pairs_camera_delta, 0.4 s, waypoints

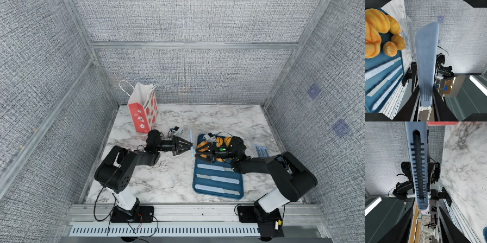R 74 156 767, -100 3 0, 2 67 74, 46. L 38 123 785, 100 1 -2, -1 -64 -77, 23. Camera 876, 0 -63 -77

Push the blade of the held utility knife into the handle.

R: position x=+1 y=-1 z=-3 rotation rx=+0.8 ry=-0.4 rz=+0.1 grip=+1 | L: position x=+0 y=+0 z=+0 grip=-23
